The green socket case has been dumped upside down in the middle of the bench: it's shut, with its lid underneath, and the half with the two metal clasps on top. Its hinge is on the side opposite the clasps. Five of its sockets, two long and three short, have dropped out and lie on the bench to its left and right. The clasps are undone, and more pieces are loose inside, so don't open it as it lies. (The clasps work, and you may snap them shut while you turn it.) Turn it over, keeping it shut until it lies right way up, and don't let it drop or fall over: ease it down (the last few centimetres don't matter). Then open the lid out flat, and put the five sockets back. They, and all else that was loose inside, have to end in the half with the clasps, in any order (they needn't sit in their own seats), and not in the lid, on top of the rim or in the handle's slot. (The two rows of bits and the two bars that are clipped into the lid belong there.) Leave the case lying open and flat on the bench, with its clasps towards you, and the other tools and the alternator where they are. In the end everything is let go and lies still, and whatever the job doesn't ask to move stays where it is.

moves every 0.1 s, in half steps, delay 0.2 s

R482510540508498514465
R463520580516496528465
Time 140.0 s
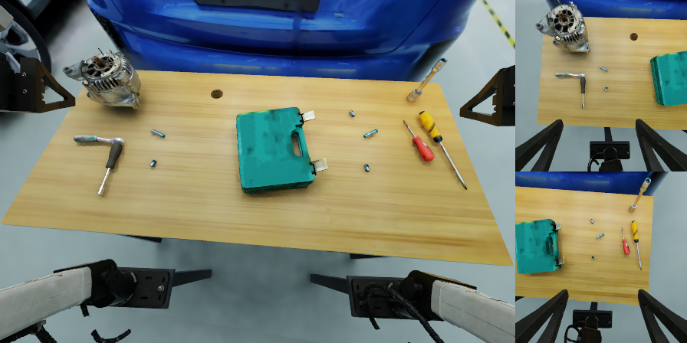C565 R588561302503589546600498499094 L412561313503589546600499494094

R436548619519492546467
R413568641518490562484
R395580640518488570492
R386580635517488575500
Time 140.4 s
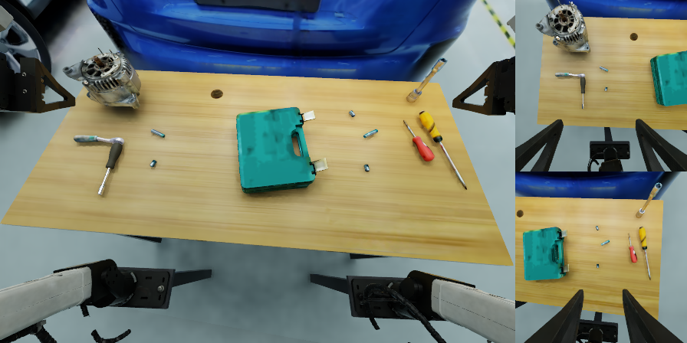C565 R585568312493587548600508501049 L412561313503589546600499494094

R377582617514488576500
R370582605512486577500
R364588579507484577500
R361592561505484576500
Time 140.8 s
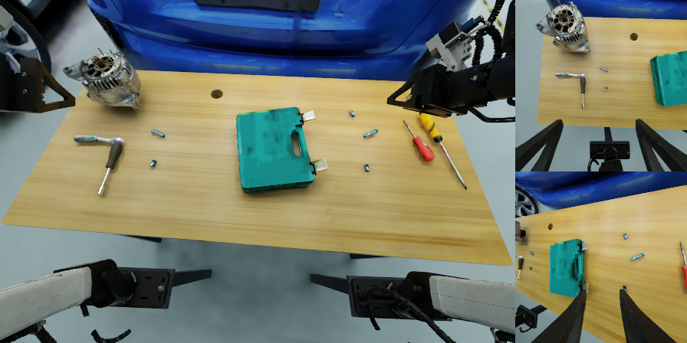C565 R572584328468581549594535505045 L412561313503589546600499494094

R365596533500484569500
R368600515497484562500
R390590490493486546500
R413582477488490533500
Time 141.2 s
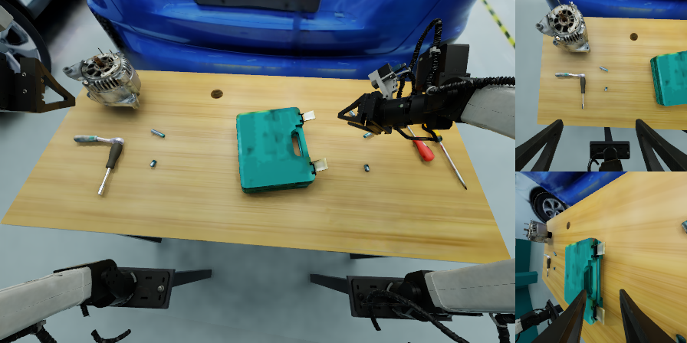C565 R553606336441568543578562507045 L412561313503589546600499494094

R446538485495494524500
R466506496500496517500
R479488502502496514500
R482488499501496513500
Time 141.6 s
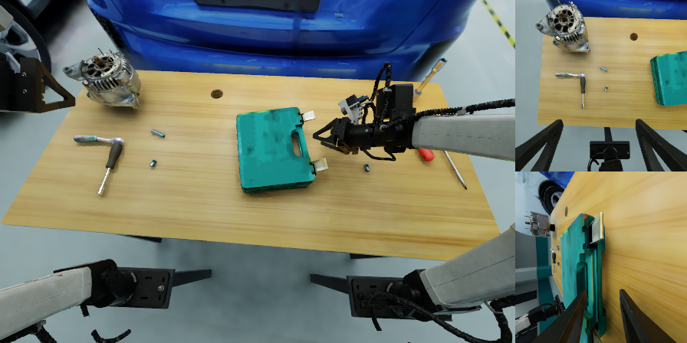C565 R540624333430562535567574505045 L412561313503589546600499494094

R483492494498496512500
R484492492496496512500
R485496491495496509500
R489500489496496506500
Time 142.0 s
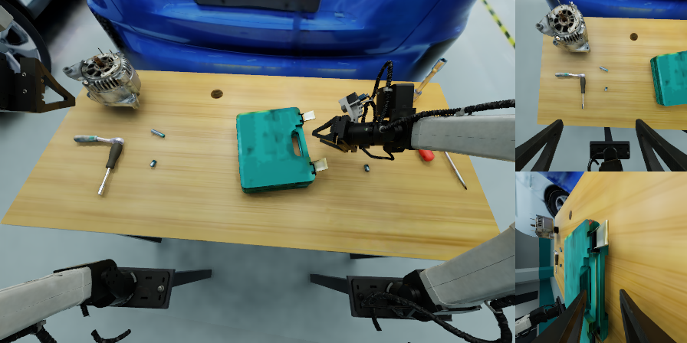C565 R540623334428559537565575506045 L412561313503589546600499494094

R493502492
R498504494
R499504498
R502506499
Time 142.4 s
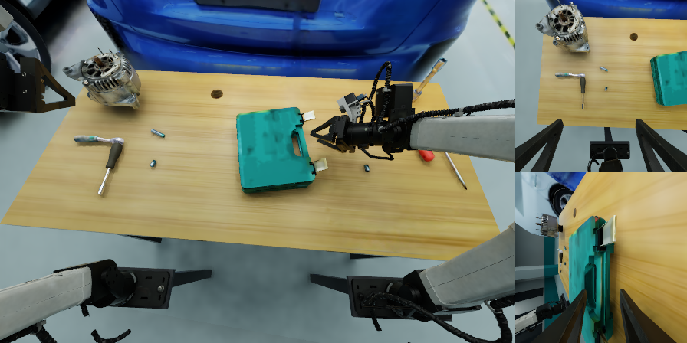C565 R538622333426557535563578507045 L412561313503589546600499494094

R502504499
hold
hold
hold
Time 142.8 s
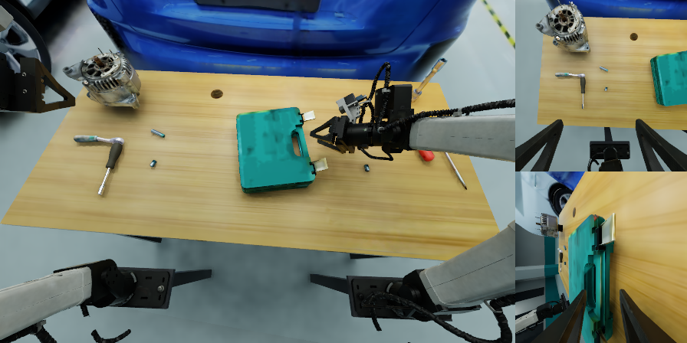C565 R538622333426557535562578506045 L412561313503589546600499494094

R485516500504502498500
R470532501506504500500
R463540500
R471538508506504498500
R482524518507506497500
R486516523507508497500
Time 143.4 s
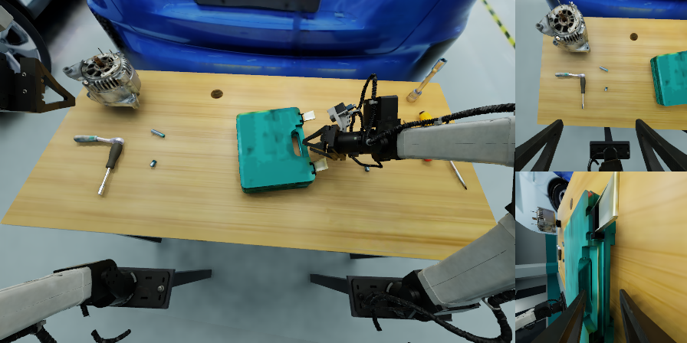C565 R532628329424557532561579506045 L412561313503589546600499494094

R483508518507508495500
R478506509502506495500
R483506505500506494500
R486504502498506496500
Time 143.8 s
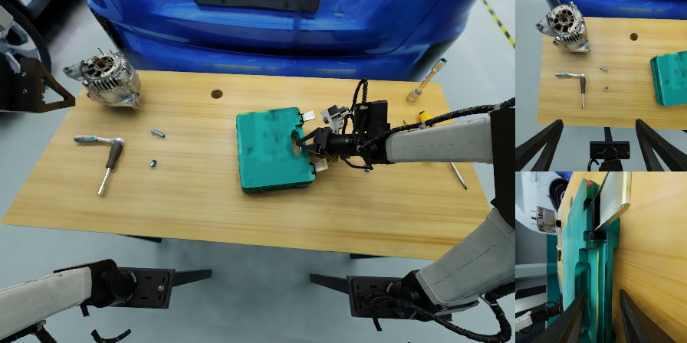C565 R528630330424555534561579508045 L412561313503589546600499494094

R494506500498504496490
R497508499498504496490
R499508498498502496494
R497506499
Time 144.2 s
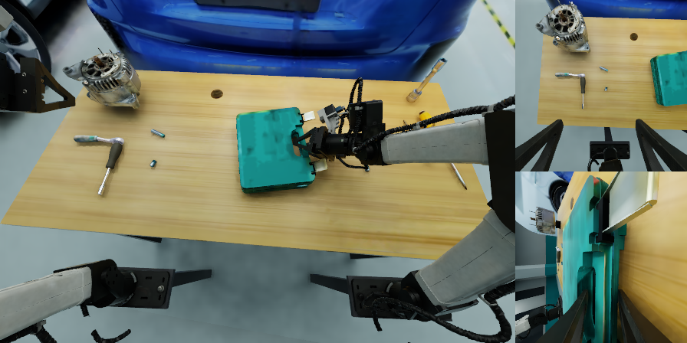C565 R526630331425556535562578507038 L412561313503589546600499494094

R497506499
R497506499
R497506499
R497506499
R499506498
R499504498
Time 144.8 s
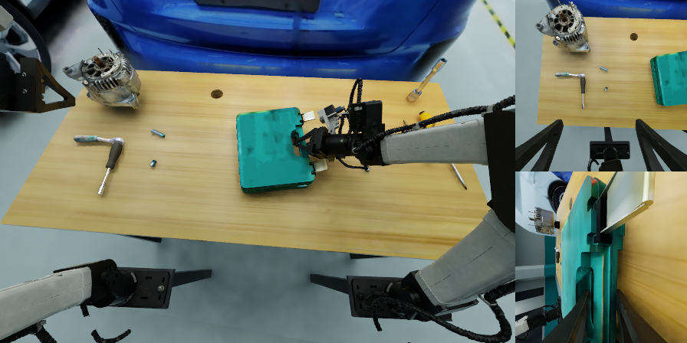C565 R527630331425556535562578507035 L412561313503589546600499494094

R499504498
R498504496
R500504496
R501502497
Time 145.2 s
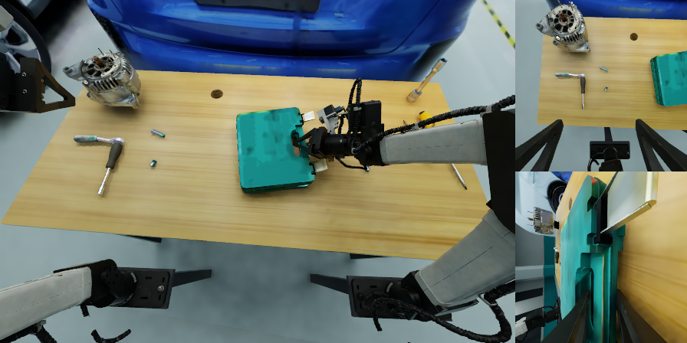C565 R526630331426557536563578507035 L412561313503589546600499494094

R501502497
R501502497
R500502496
R489446505507496512500
R477390512517492526500
R467354509515490533500
R457318507518488540500
R444290510524490542500
R433266516531490546500
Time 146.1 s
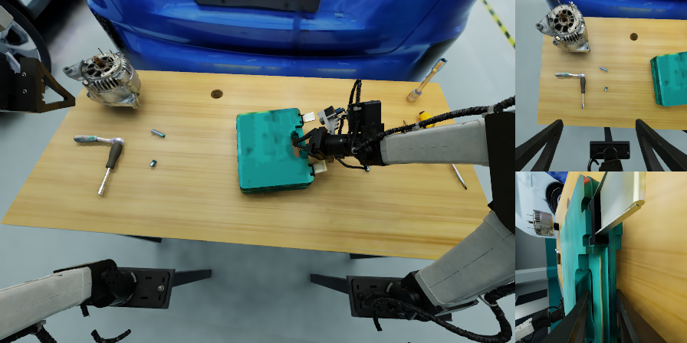C565 R526630330425557534561579500035 L412561313503589546600499494094

R421268519538490530500
R418280520539490512500
R418296527540490492500
R422310532543494478500
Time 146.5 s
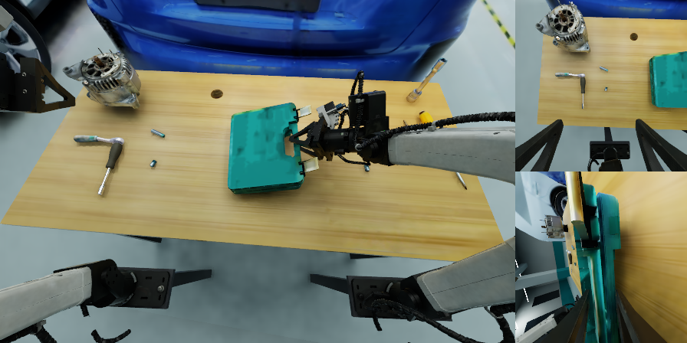C565 R520618327423556532557582493035 L412561313503589546600499494094

R425322533544496469500
R427332527543498463500
R428340525541498464465
R427354523540498465465
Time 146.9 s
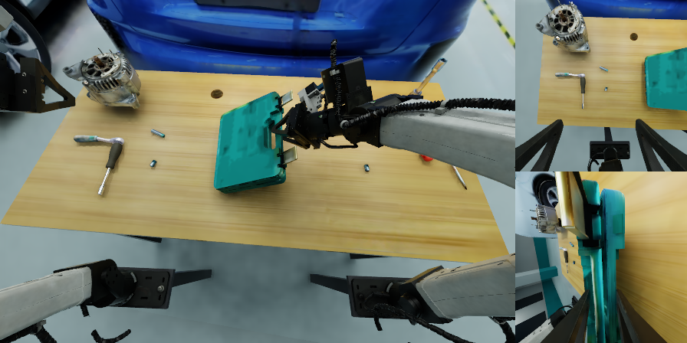C565 R508607327434569530571570496035 L412561313503589546600499494094

R432376523535498469473
R433384527536498470472
R436394524534496473472
R438402518530494473490
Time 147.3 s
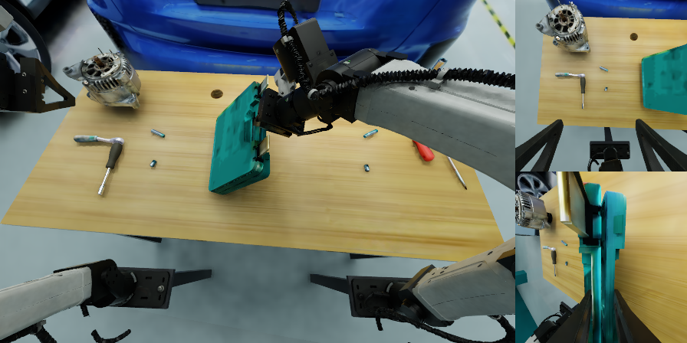C565 R498597325453582533586550500028 L412561313503589546600499494094

R443346525542492492490
R449286534555488508490
R473288528556466505490
R493288526559448502490
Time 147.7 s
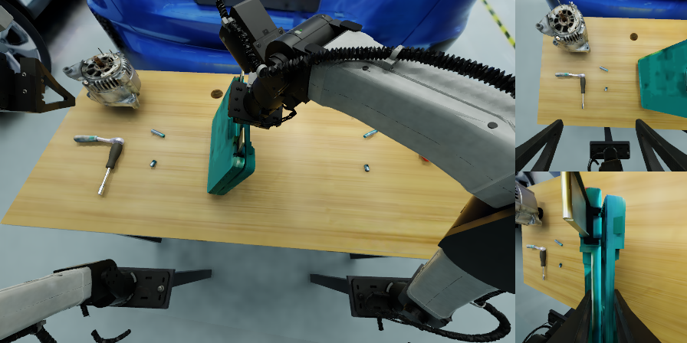C565 R490593326466587535594535503028 L412561313503589546600499494094

R508296529563432507490
R510302530568422513490
R512310534568416520490
R516314530567414522490
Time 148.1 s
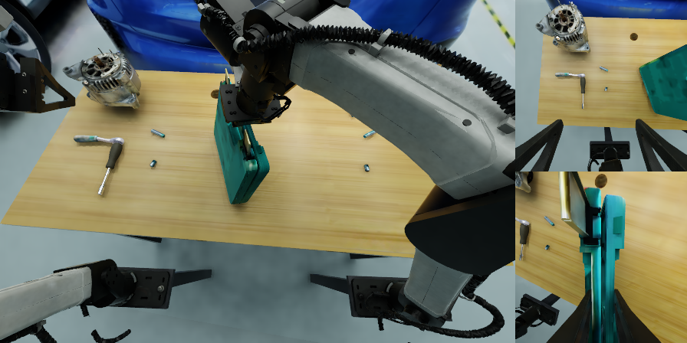C565 R490590322476593528594515531028 L412561313503589546600499494094

R520320518567408522490
R526326505567404520490
R530334494563400522490
R533344491557398524490
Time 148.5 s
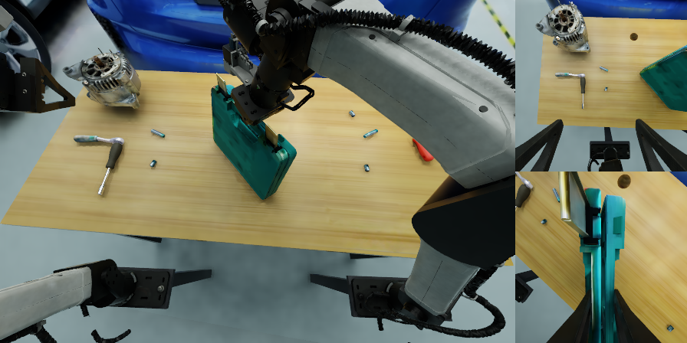C565 R495589324471593522575508565028 L412561313503589546600499494094

R533350495554404528490
R533356495553408530490
R517366504554434532490
R503376512553458535490
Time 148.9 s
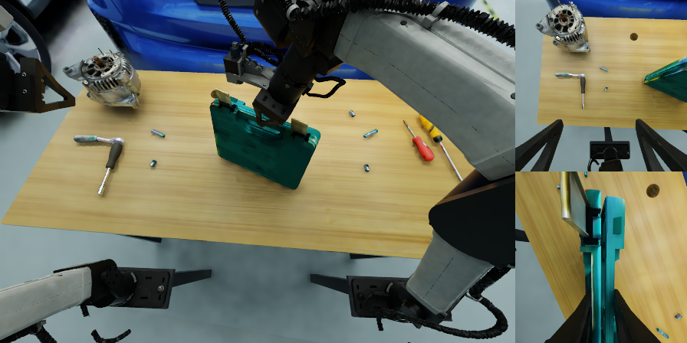C565 R501589323466593514545504589028 L412561313503589546600499494094

R496402510542476530490
R494428513534486525490
R506464515524492512490
R519500514515496500490
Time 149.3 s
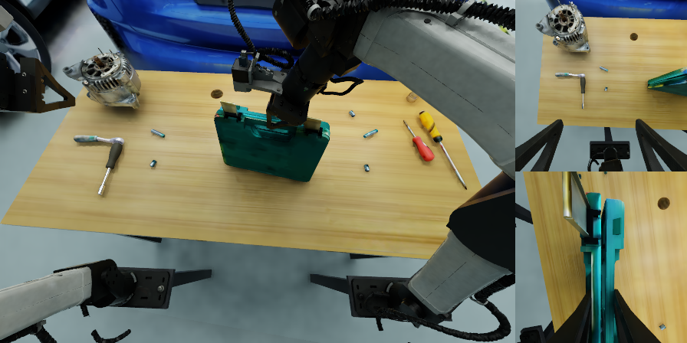C565 R505589322461591510524500597028 L412561313503589546600499494094

R517498504526500494490
R515494494539502491490
R513490480550506486505
R510484477560508482500
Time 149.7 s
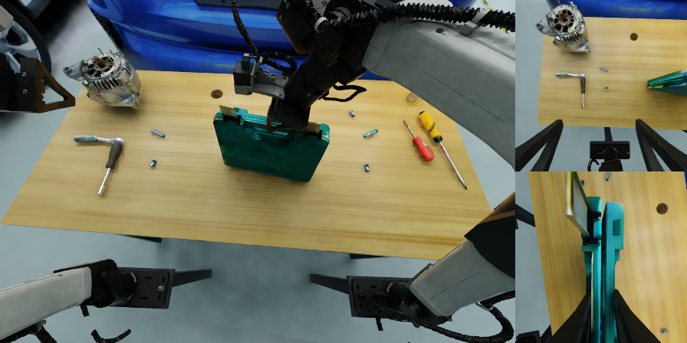C565 R505589319457589513523497597028 L412561313503589546600499494094

R510482472564512483500
R510482472569514483500
R512484471572514486514
R516484476575514489505
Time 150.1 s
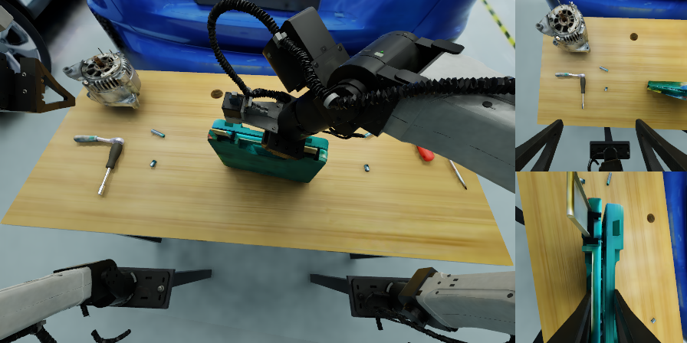C565 R502589309461586533522473594028 L412561313503589546600499494094

R523484487579518492500
R528474499583528497500
R523470510589534501500
R514456518594536509500
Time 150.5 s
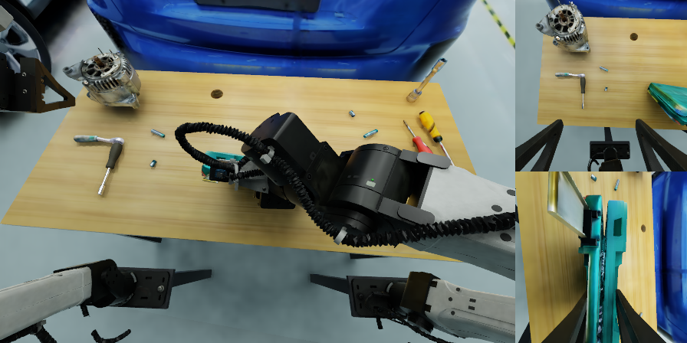C565 R500596293465577552512448585034 L412561313503589546600499494094

R501446519593536521500
R488434518590534530500
R478438520575530536500
R474452517561528538500
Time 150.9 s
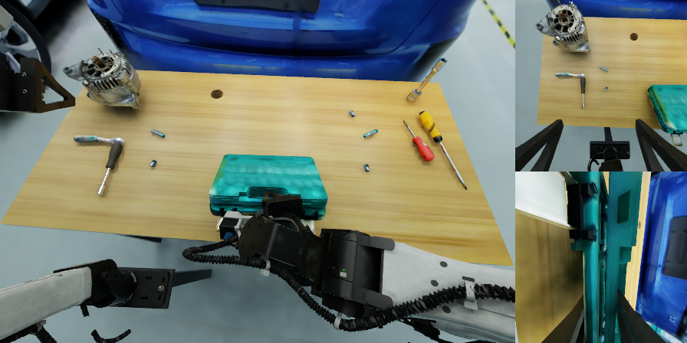C565 R503609284473567570501428569034 L412561313503589546600499494094

R471460518539524543504
R464466519523522547500
R464478517510520546500
R465496514502516542500
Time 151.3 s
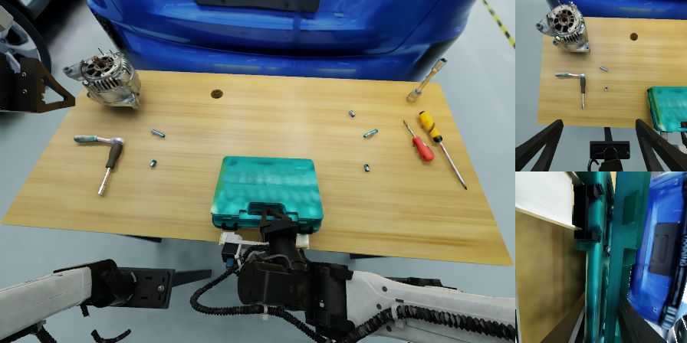C565 R503619279474553581497416554035 L412561313503589546600499494094

R479520511495512530500
R491536510492510518500
R487504516499512520500
R487498516500510515500
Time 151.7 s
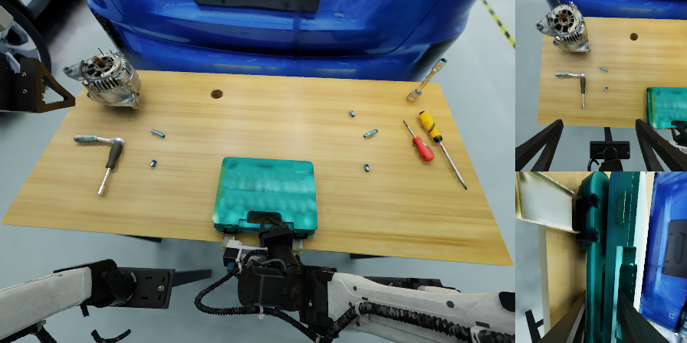C565 R502630276473557577502420560038 L412561313503589546600499494094

R493498514498508512500
R493498514498508512500
R493498514498508512500
R493498514496508512500
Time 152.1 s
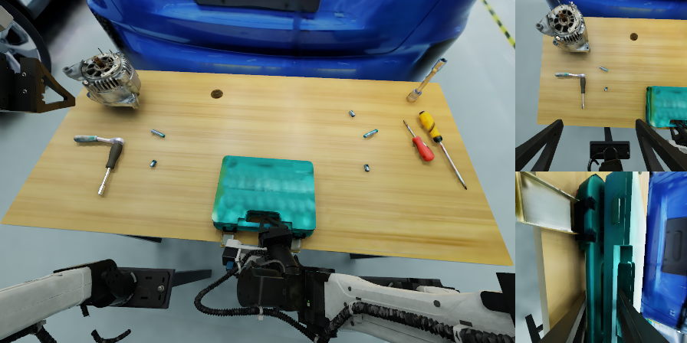C565 R501630276473555579505419558037 L412561313503589546600499494094

R493498514496508512500
R493498514496508510500
R493498514496506512500
R493498514496506512500
R493498514496506512500
R493498514496508510500
R493498514496506510500
R497486503497510510508
R501472491497512508508
R490464470495508509500
R478456451491500510500
R477474479483496511486
R480492525475498512486
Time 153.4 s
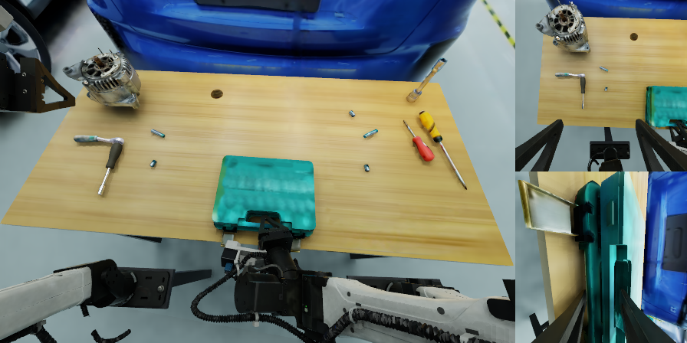C565 R501630273474556578506420559044 L412561313503589546600499494094

R488482513453502511491
R498474484432500504500
R496450465419498507500
R497438456410498513500
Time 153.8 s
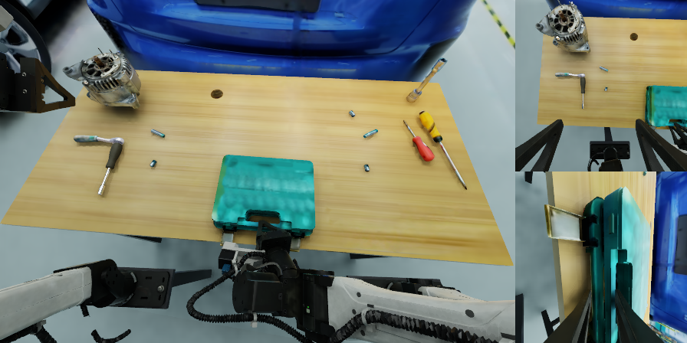C565 R499628272472565570508428569031 L412561313503589546600499494094

R493446477411498521500
R492458501417500525500
R497476525434504524500
R497482536452504526500
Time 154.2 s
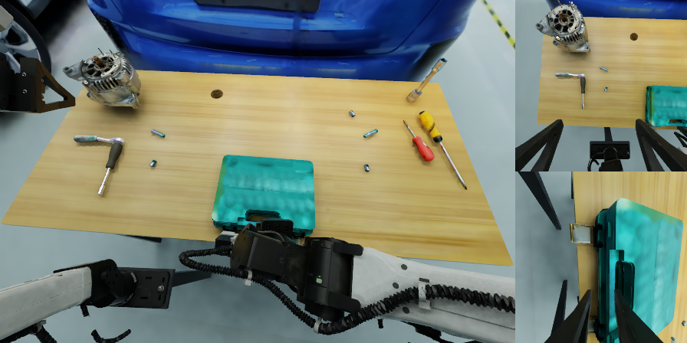C565 R499624269469587538511464593031 L412561313503589546600499494094

R488480524471498520500
R480476515487494516500
R476470510497492514500
R475466512503494512500
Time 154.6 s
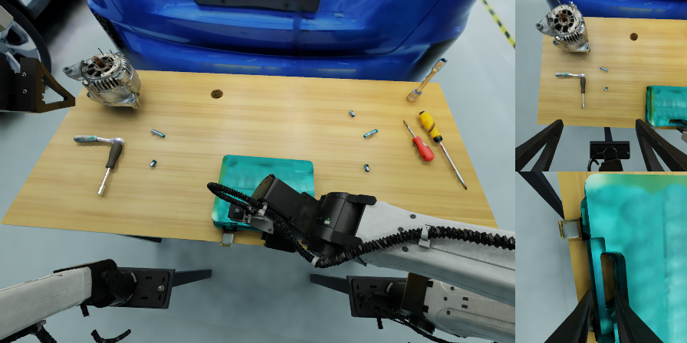C565 R503625274465592518520489597031 L412561313503589546600499494094

R479466517505496511500
R480466519506498510500
R483472518506498509500
R490480513505498507500
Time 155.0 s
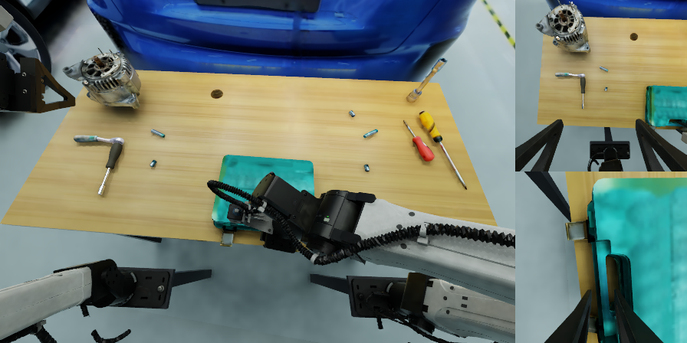C565 R501625273463592514518493598031 L412561313503589546600499494094

R496486510
R499490507
R497490503
R497492503
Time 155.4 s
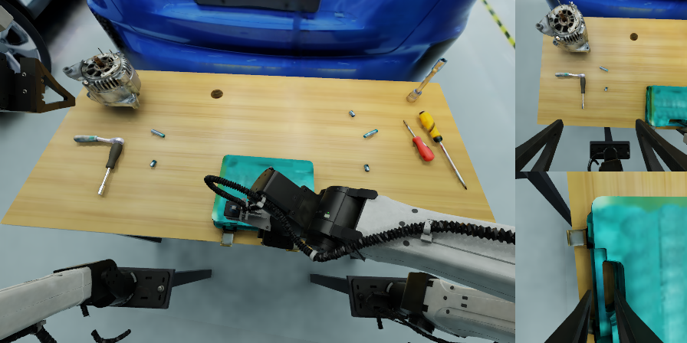C565 R500623274461591514517492598031 L412561313503589546600499494094

R497492503
R497492503
R496494502
R498498501
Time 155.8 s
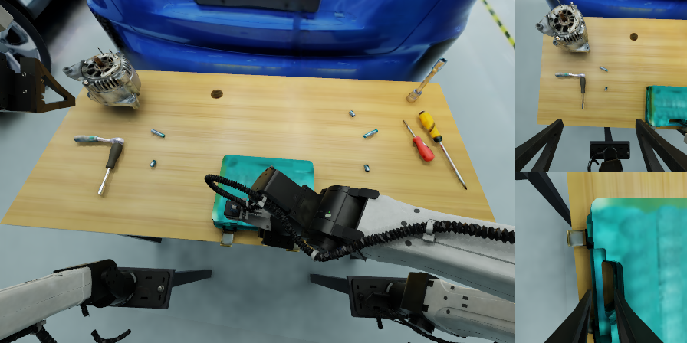C565 R500623274460591515517492598031 L412561313503589546600499494094

hold
hold
R494508496501490502500
R490518491502480504500
R494528491502484504500
